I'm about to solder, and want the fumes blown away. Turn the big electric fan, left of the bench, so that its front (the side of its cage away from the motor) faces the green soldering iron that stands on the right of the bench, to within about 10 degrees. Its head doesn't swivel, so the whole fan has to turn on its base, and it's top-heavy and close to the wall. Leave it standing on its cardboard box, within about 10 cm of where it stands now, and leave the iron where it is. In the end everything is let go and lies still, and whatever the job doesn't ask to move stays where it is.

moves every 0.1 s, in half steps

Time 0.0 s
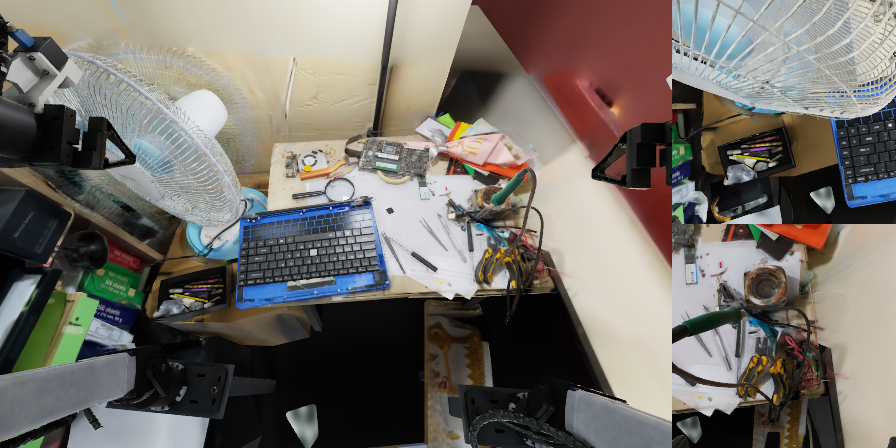C560 R592572307505589545600499492093 L415571320504589545600500492093

R471494502505494504500
R440488502512488507500
R413484503517484512500
R429482502517490510500
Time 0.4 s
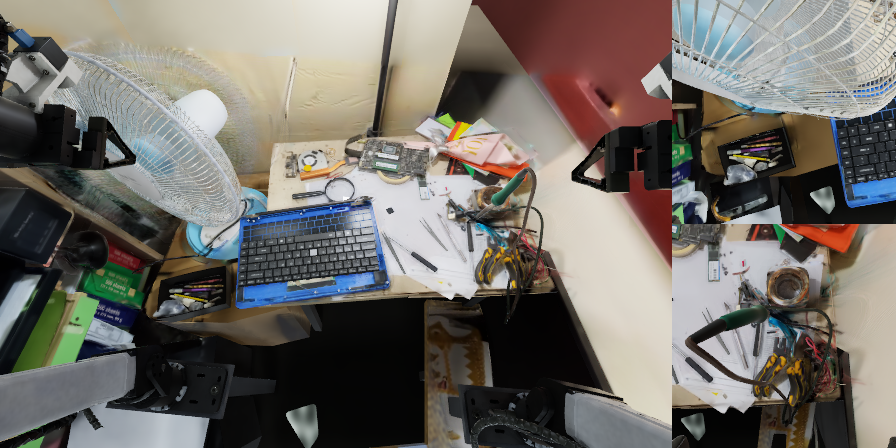C560 R586572307501588547600500497093 L415571320504589545600500492093

R430480506519490513500
R425486511520490513500
R409490513521486516500
R432488511518492514500
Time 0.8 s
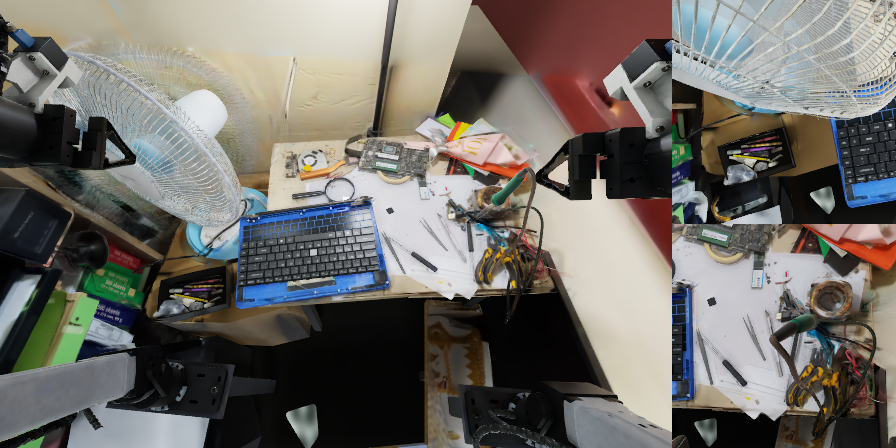C560 R572571307491584553600505508093 L415571320504589545600500492093

R434484515522494514500
R428488519522492514500
R409494517524488515500
R434488517520492513500
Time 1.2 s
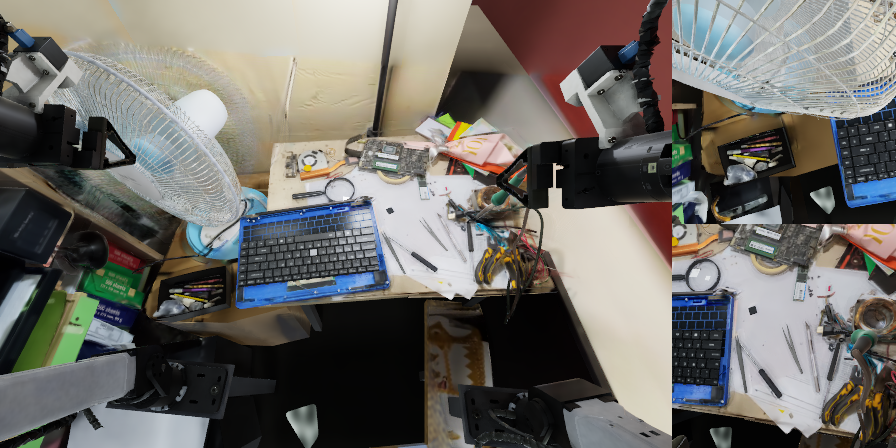C560 R559572307481580557598511517093 L415571320504589545600500492093

R438488521524496515500
R433490523527494514500
R414498521526490516500
R434490521523494512500
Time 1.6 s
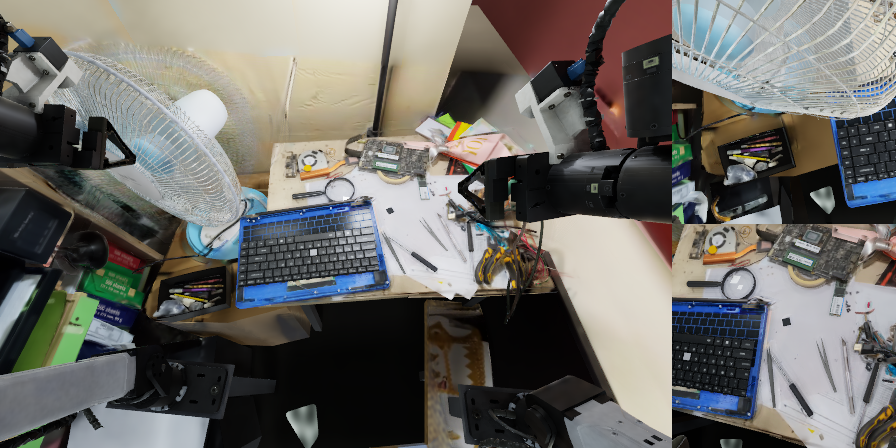C560 R547574308473575561596514525093 L415571320504589545600500492093

R438488527526496516500
R433492527528494517500
R417500525530490517500
R435490524526494516500
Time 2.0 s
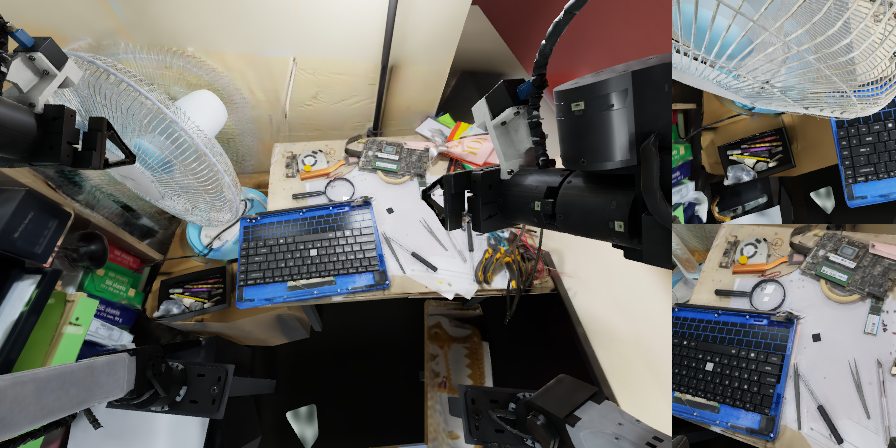C560 R537579309466570563593516532093 L415571320504589545600500492093

R433488527527494518500
R430490530529492519500
R416502526529488519500
R433496523525492518500
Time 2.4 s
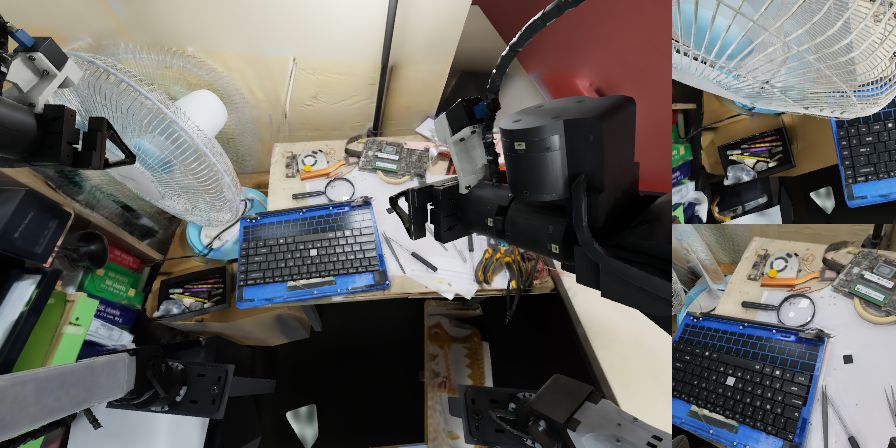C560 R526583310458563566590518540093 L415571320504589545600500492093

R432494529526492520500
R427496531528490521500
R415508530528488521500
R430500524525490518500
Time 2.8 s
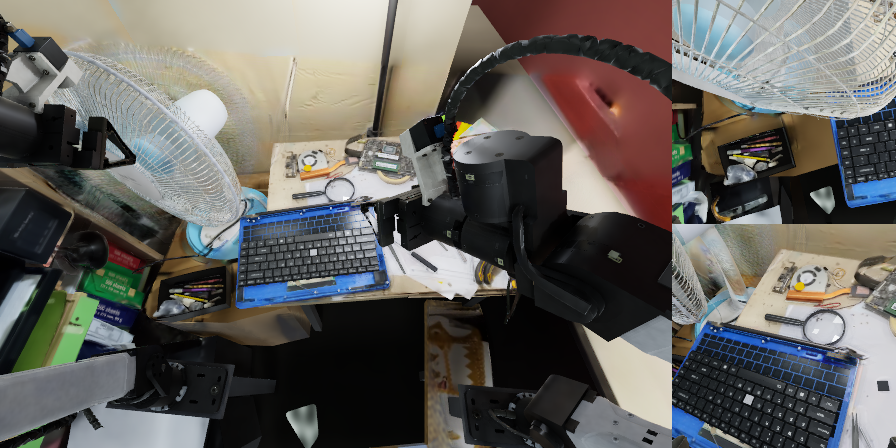C560 R516588312451556567586519547093 L415571320504589545600500492093

R430496524526490520500
R427492527530488522500
R415504528531486524500
R431500522526488520500
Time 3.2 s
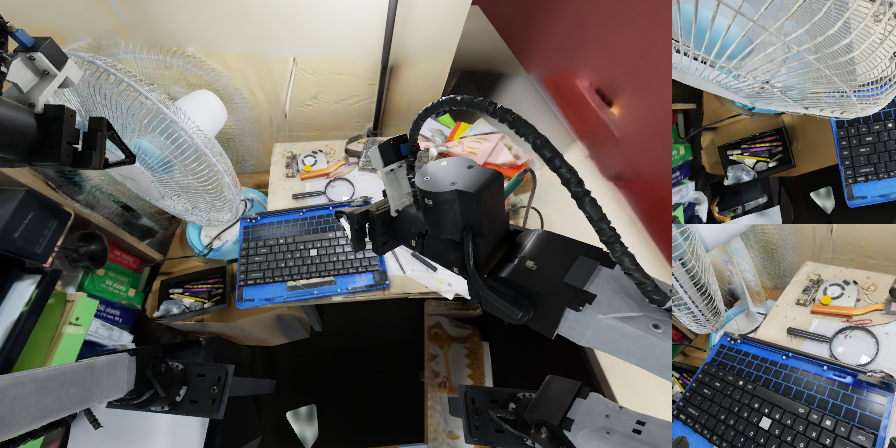C560 R506595315444548567582520553093 L415571320504589545600500492093

R431496522528486521500
R425486522532484523500
R413500523533480523500
R431498513527482518500
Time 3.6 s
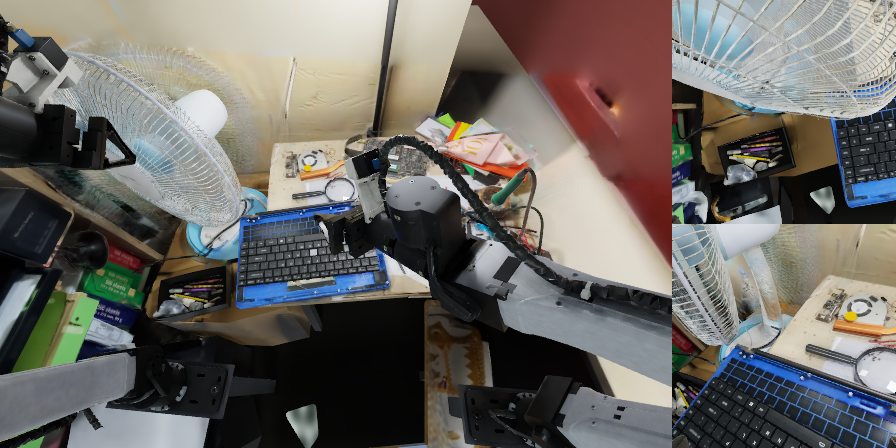C560 R498600318439540568578520559093 L415571320504589545600500492093

R431496513528482521500
R426488515531480524500
R414500517533478525500
R432500510526482520500
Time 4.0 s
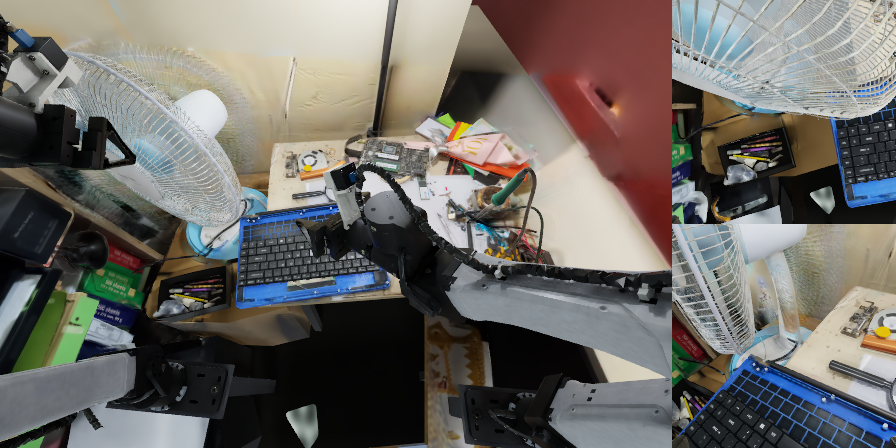C560 R487609321431532565572519567093 L415571320504589545600500492093

R432492510528480521500
R426480513533480525500
R413492519534478526500
R426484513529480524500
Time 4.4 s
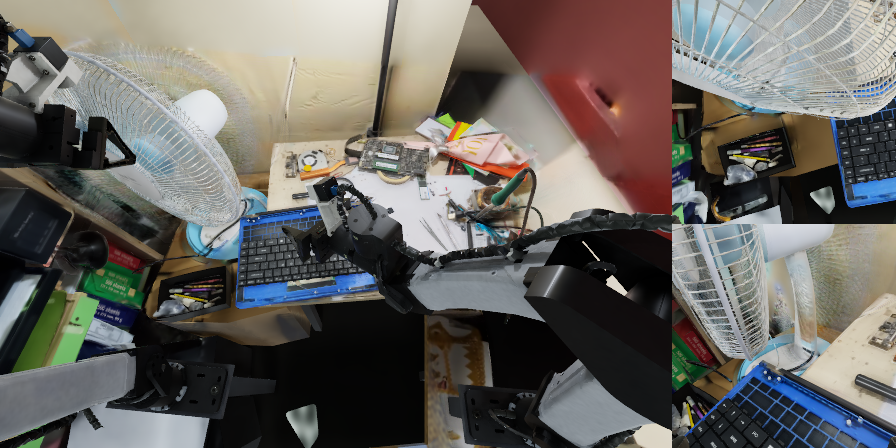C560 R478617324425525562566518573093 L415571320504589545600500492093

R426474513531480524500
R422466518532478527500
R413478523532478527500
R432490511526480520500
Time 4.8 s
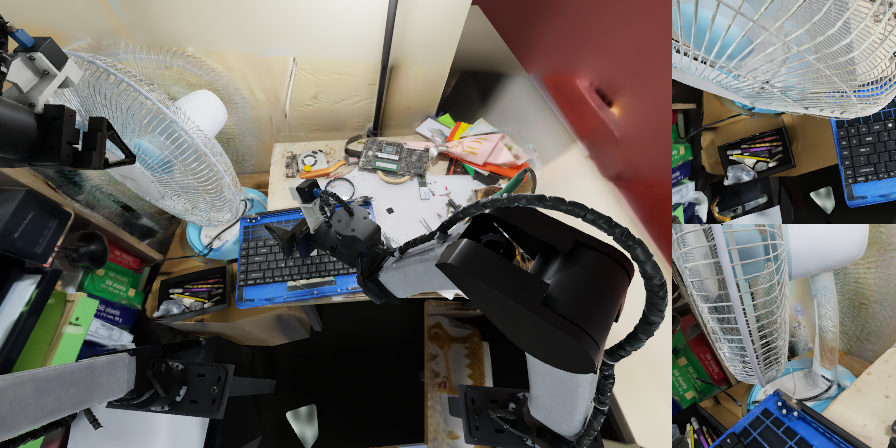C560 R469619328420514558560516579093 L415571320504589545600500492093

R441488505523482517500
R446476504523484517500
R447472507523484517500
R455480504520486513500
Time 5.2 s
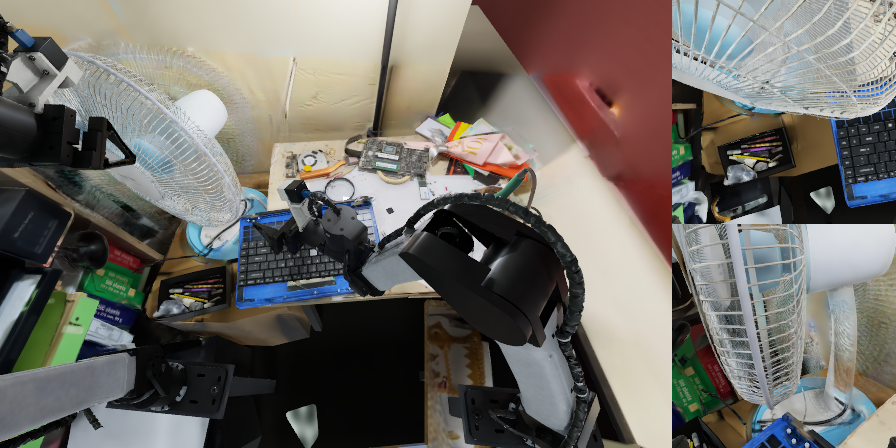C560 R461620331416505553553513584093 L415571320504589545600500492093

R462488501517488512500
R468490499515490511500
R470490498513490510500
R473490497512490507500
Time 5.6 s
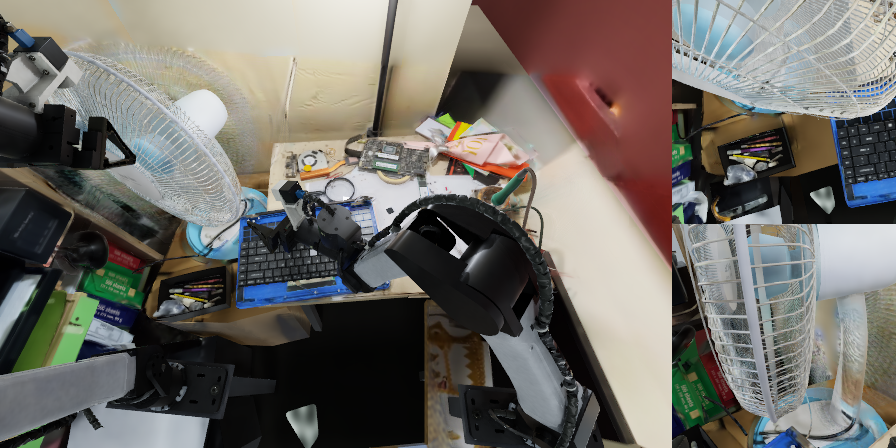C560 R458621333414501551551511586093 L415571320504589545600500492093

R473488497512490507500
R472490499512490507500
R477492497510492507500
R485494495508494506500
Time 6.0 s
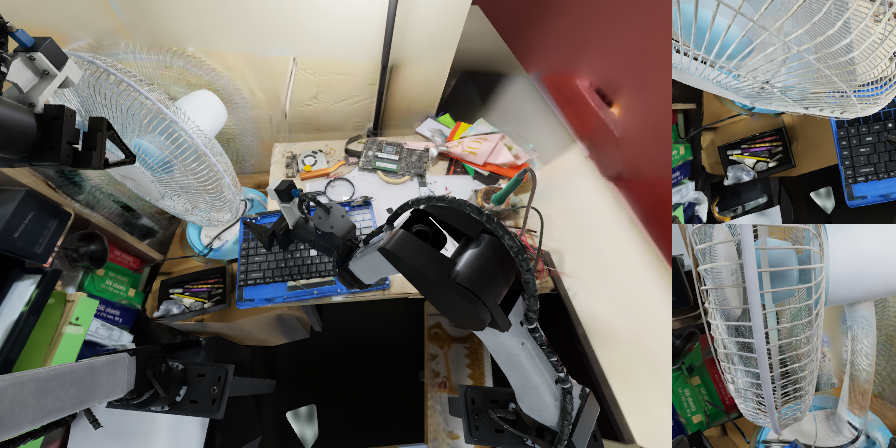C560 R455622333413499549548510587093 L415571320504589545600500492093

R490492493508496506500
R490490493508496506500
R490490493508496506500
R490490493509496504500
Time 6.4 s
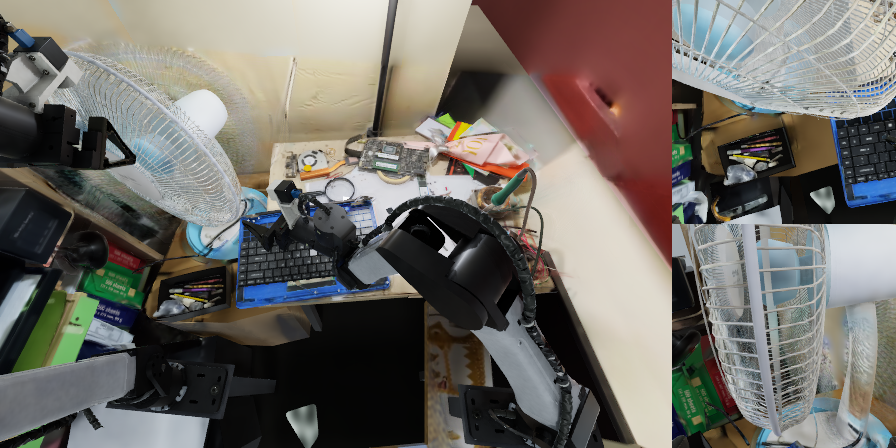C560 R455621333412497548548510587093 L415571320504589545600500492093

R492492492507496503500
R494492493
R495496496
hold
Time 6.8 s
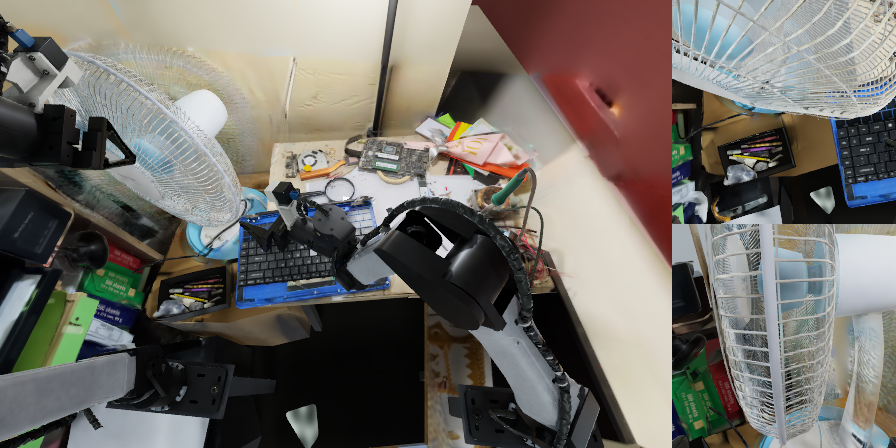C560 R454620332412495547546508588093 L415571320504589545600500492093

hold
hold
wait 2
R474498508
R451494518
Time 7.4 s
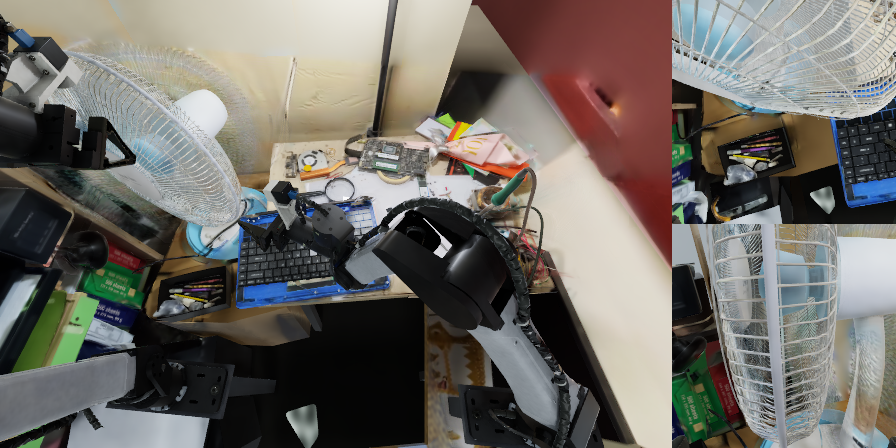C560 R452619333411493546546507589093 L415571320504589545600500492093

R453496517
R458504516496504494500
R464516521492506492500
R465518526492506492500
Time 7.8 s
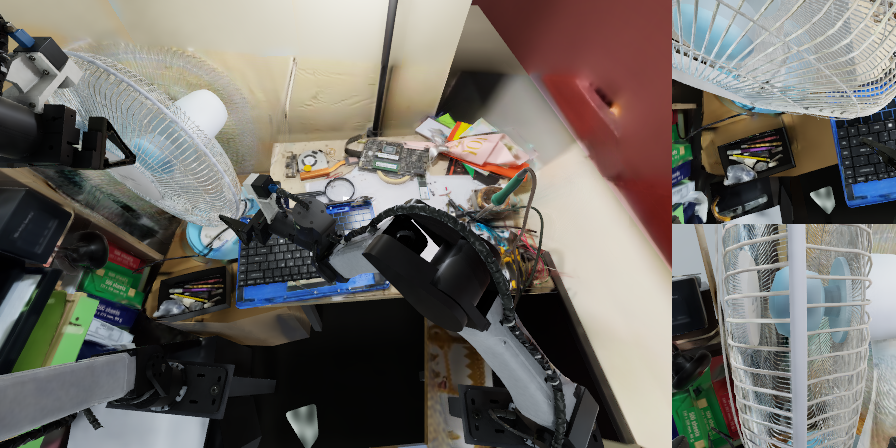C560 R443616335411491544544506590093 L415571320504589545600500492093

R469520526492506492500
R477520523492506492500
R480520520492506492500
R484518517494506493500
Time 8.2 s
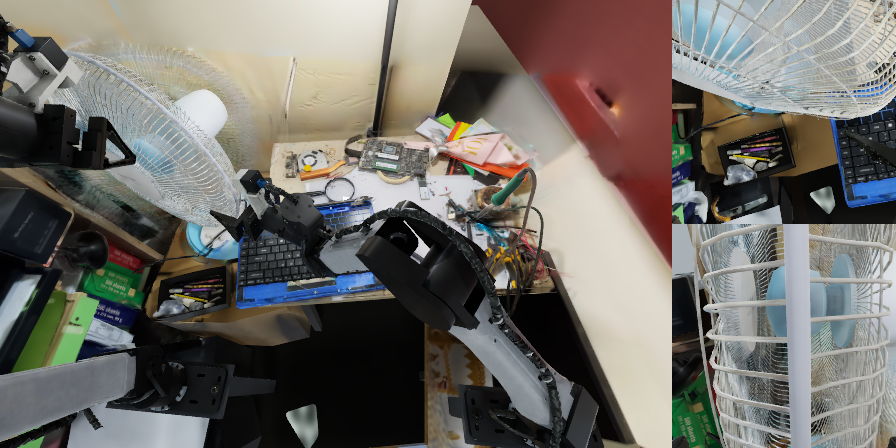C560 R439616337411492545544507589093 L415571320504589545600500492093

R490516513494506493500
R492516514494506493500
R491514516496506494500
R491512516496504494500
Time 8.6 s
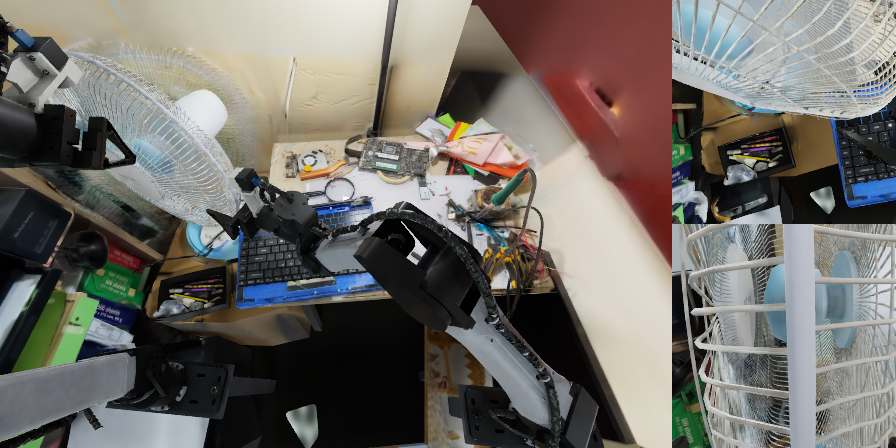C560 R437616338411493545545507589093 L415571320504589545600500492093

R492512514495504496500
R494514513495504496500
R496514509495504496500
R499514508495504496500
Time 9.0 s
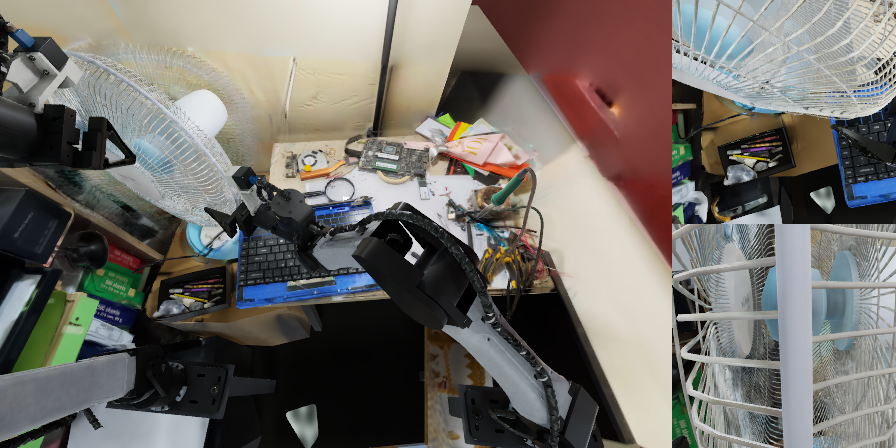C560 R436617339411493545545507589093 L415571320504589545600500492093

R499514506495504496460
R501512507495504496460
R501510507497504497460
R498510504497502497460
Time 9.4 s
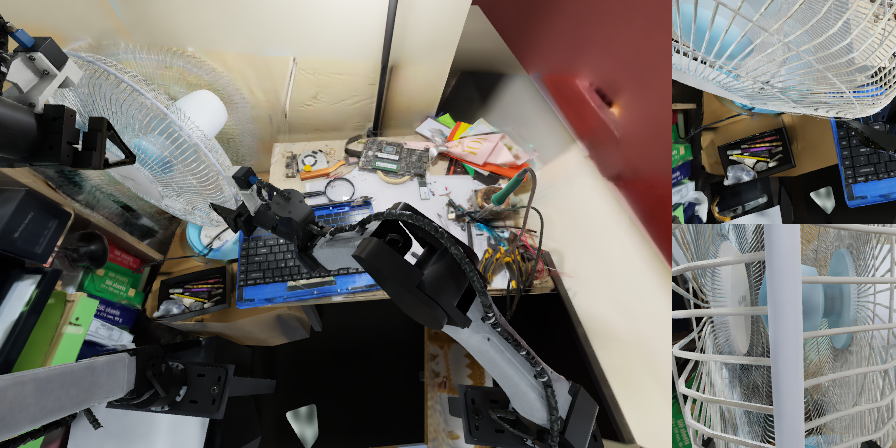C560 R436617339412493546546507589069 L415571320504589545600500492093

R498510504497502497460
R498510504497502497460
R501510503
R501510503
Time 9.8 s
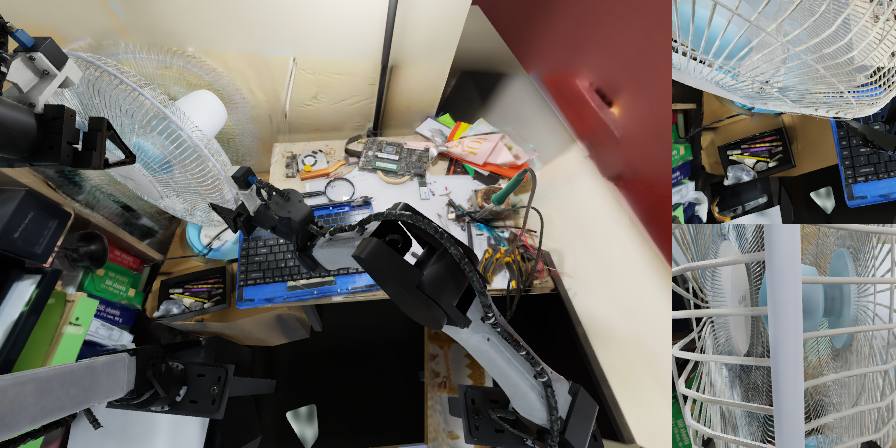C560 R436617339412494546546507589069 L415571320504589545600500492093

R501510503
R501510503
R501508503
R501510503
R503508503
R503508503
R503508503
R503508503
R501508503
R501508503
R501508503
R506508507497498497490
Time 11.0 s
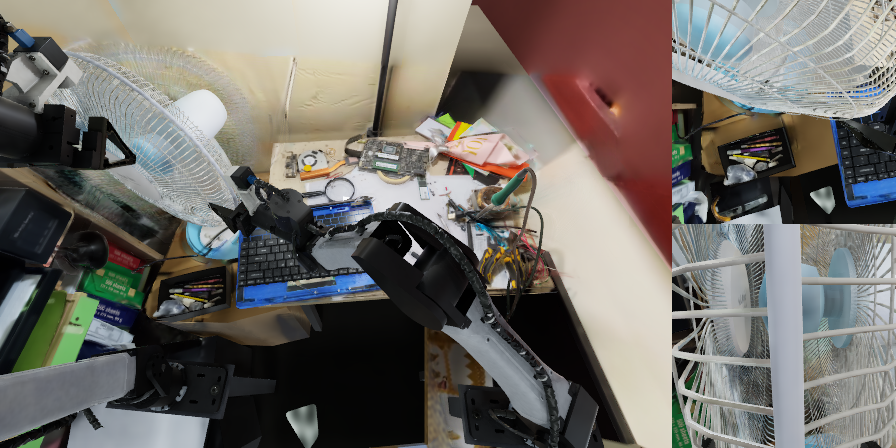C560 R435617339412494546546507589069 L415571320504589545600500492093

R509508510496496498490
R512506516496490498490
R514506522496482498490
R520506533496474498490
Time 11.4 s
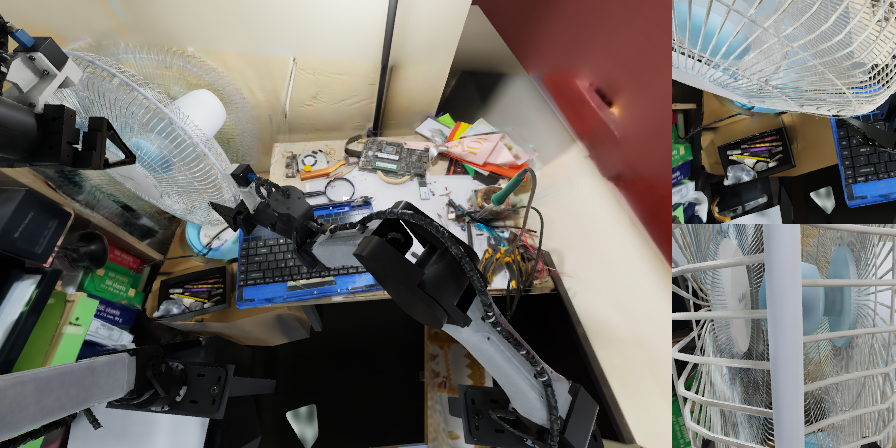C560 R436617341410495544544507590069 L415571320504589545600500492093

R527506543496470498490
R533506543496466500490
R535506539496464500490
R538506538495464502490
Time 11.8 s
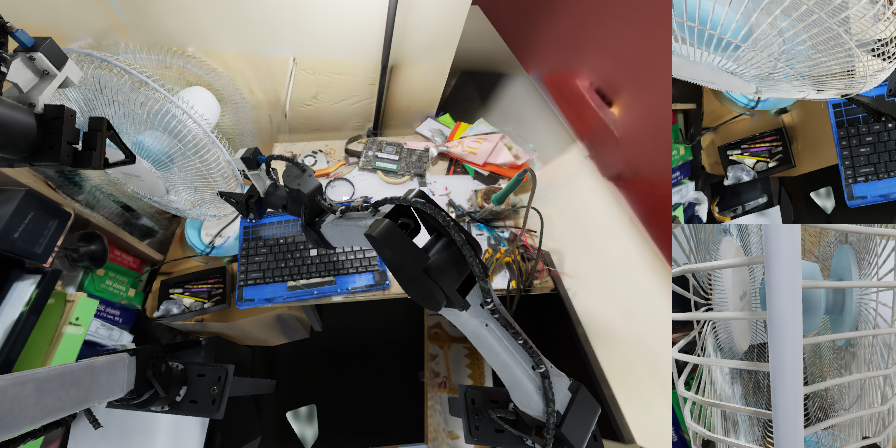C560 R438617347405496532532507595069 L415571320504589545600500492093

R540506537495462502490
R543504536495462502490
R548504534493462501490
R549504533493462501490
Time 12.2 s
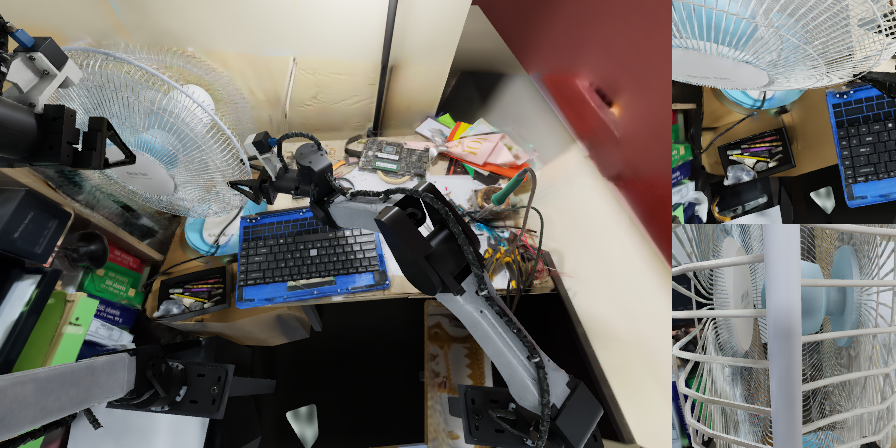C560 R441616354402496518518508598068 L415571320504589545600500492093

R550504531493462501490
R545504522493470501490
R545504518493472501490
R543504517491474500490
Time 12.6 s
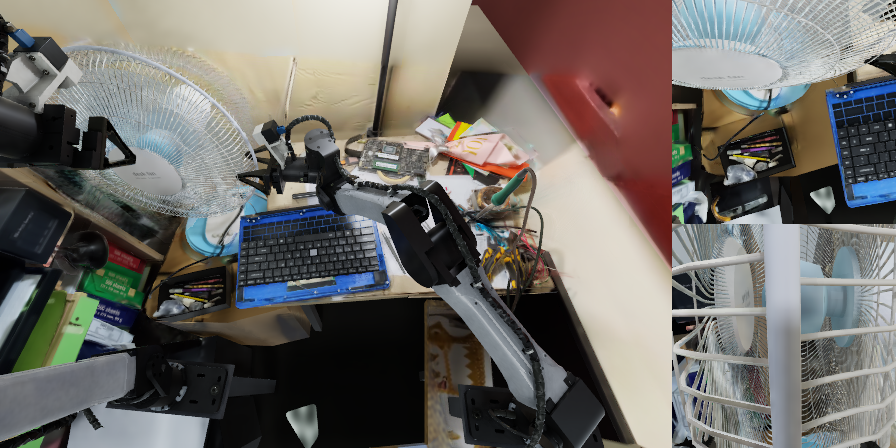C560 R444616358400496508507509599068 L415571320504589545600500492093

R542504519491474500490
R543504517491476500490
R542504514491478500490
R540504513491478500490
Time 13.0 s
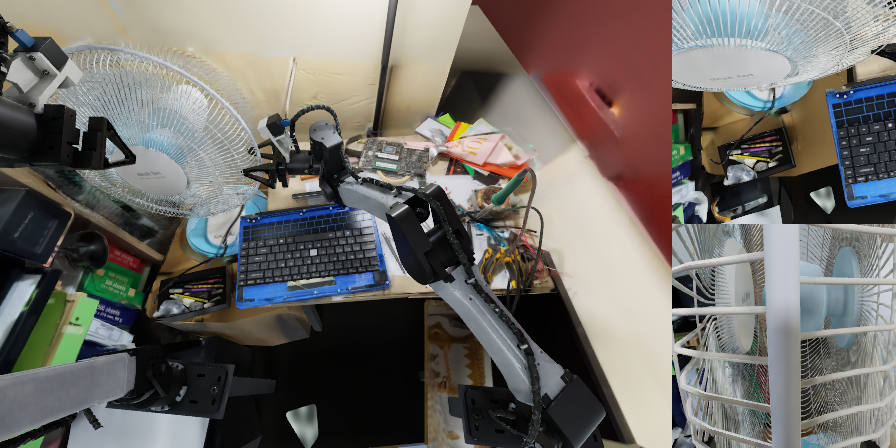C560 R445616360400496502501509600068 L415571320504589545600500492093

R541504516492478499490
R540506513492478499490
R536506507492482499490
R534506502492486499490
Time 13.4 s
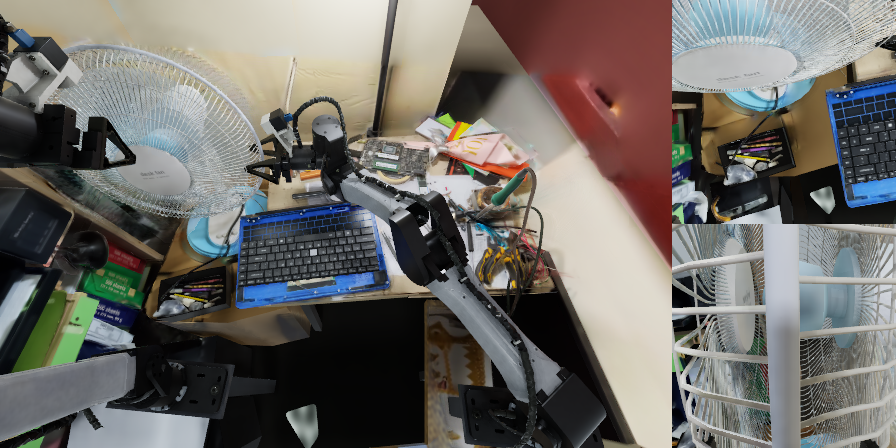C560 R447616362400496496496509599068 L415571320504589545600500492093

R533506499492488499490
R533506499492488499490
R533506499492488499490
R531506498492488499490
R529506498492488499490
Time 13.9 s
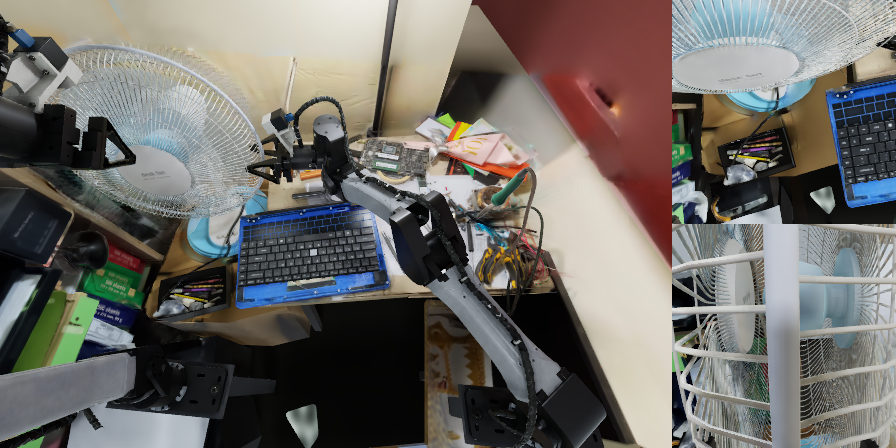C560 R447616362400495496495509599068 L415571320504589545600500492093

R529506499492488499490
R527506499492490499490
R522506499494490499490
R518506499494494499490
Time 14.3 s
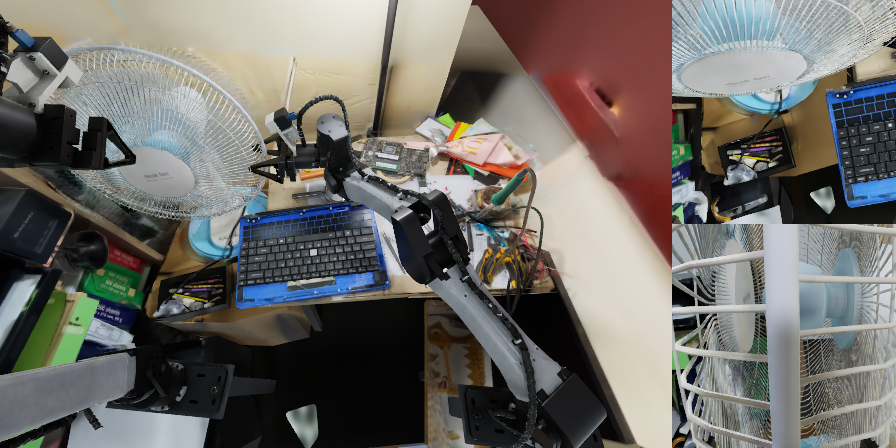C560 R449616362400495493493510599068 L415571320504589545600500492093

R515506500494494499490
R513506499494494499490
R513506499495494498490
R513506499495494498490
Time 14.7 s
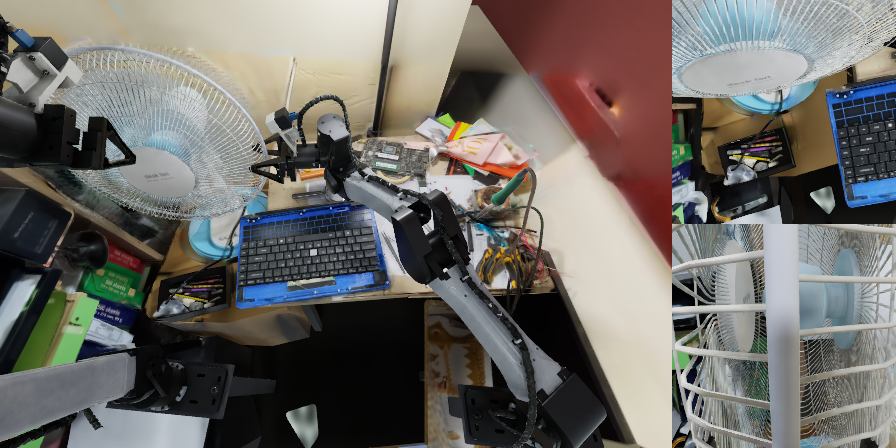C560 R449616362400495493493510599068 L415571320504589545600500492093

R513506499495494498490
R511506500495496498490
R511506500495496498490
R511506500495496498490
R511506500495496498490
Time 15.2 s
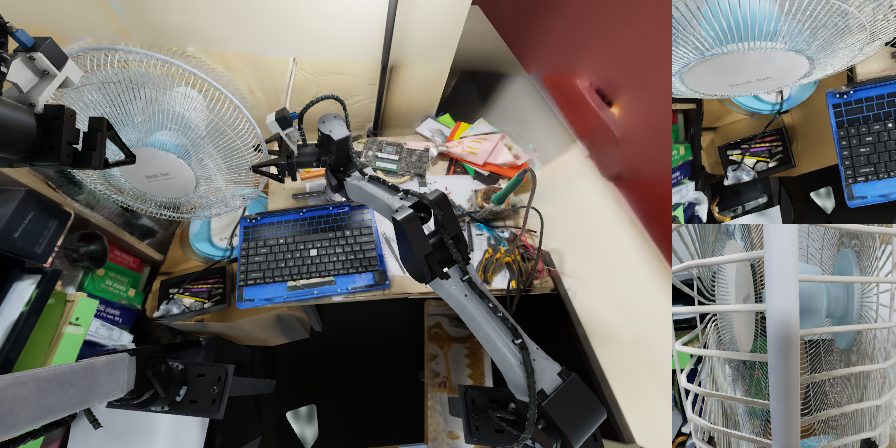C560 R449616362400495493492510599068 L415571320504589545600500492093

R509506500495496498490
R509506500495496498490
R508506501495496498490
R508506501495498498490
R506506501495498498490
R506506501495498498490
R508508501495498498490
R506506501495498498490
R506506501495498498490
R506506501495498498490
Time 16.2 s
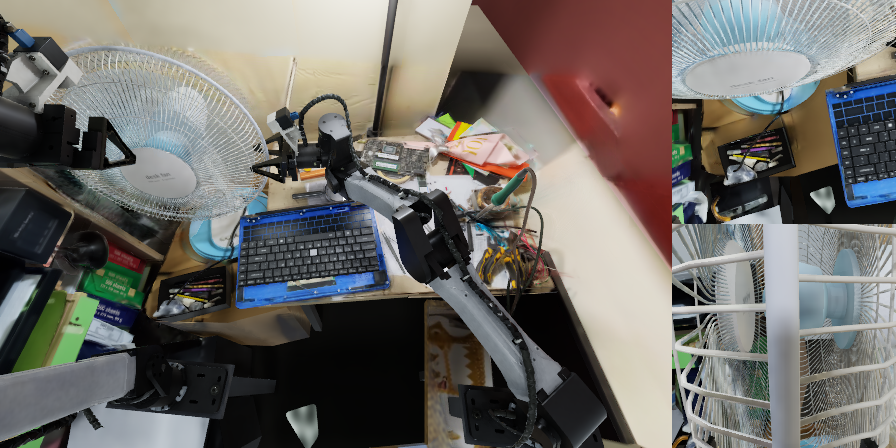C560 R449616362400495492492510599068 L415571320504589545600500492093

R509508510495502498526
R510508522495508498526
R511508529496512498523
R496492524512518503500
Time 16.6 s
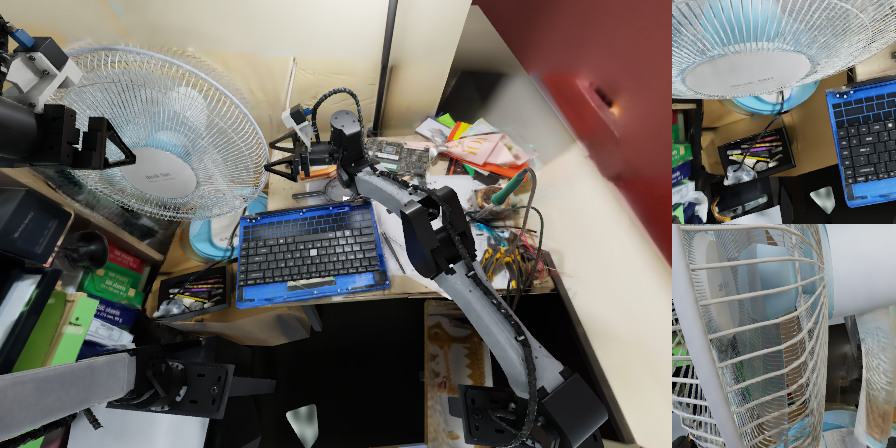C560 R457620369400499496496523597092 L415571320504589545600500492093

R474476508524518506500
R463466504529518508500
R464456508531522509500
R466442513535522509500
